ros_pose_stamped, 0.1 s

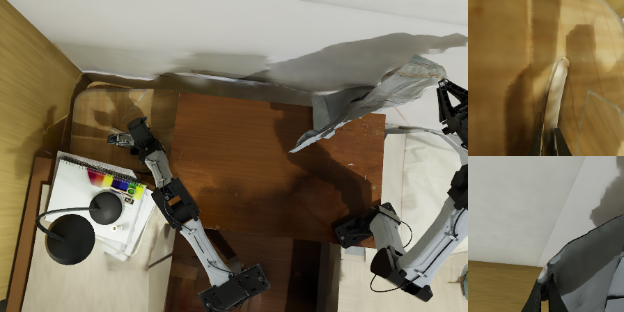R 257 -352 515, 100 6 -3, -2 -16 -99, 9. L 638 355 -176, 55 40 -74, 80 -52 31, 14. Camera 208 132 1248, 14 -7 -99, -43 -90 0
right_pose: {position: {x: 0.2566, y: -0.3521, z: 0.5152}, orientation: {x: -0.559, y: 0.450, z: -0.516, w: 0.467}}
right_gripper: {position: 0.0088}
left_pose: {position: {x: 0.6384, y: 0.3548, z: -0.1756}, orientation: {x: -0.794, y: -0.489, z: -0.361, w: 0.028}}
left_gripper: {position: 0.0137}

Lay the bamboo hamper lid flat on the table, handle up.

right_pose: {position: {x: 0.2567, y: -0.3519, z: 0.5152}, orientation: {x: -0.560, y: 0.450, z: -0.516, w: 0.467}}
right_gripper: {position: 0.0000}
left_pose: {position: {x: 0.6398, y: 0.3457, z: -0.1359}, orientation: {x: -0.798, y: -0.451, z: -0.398, w: 0.037}}
left_gripper: {position: 0.0000}
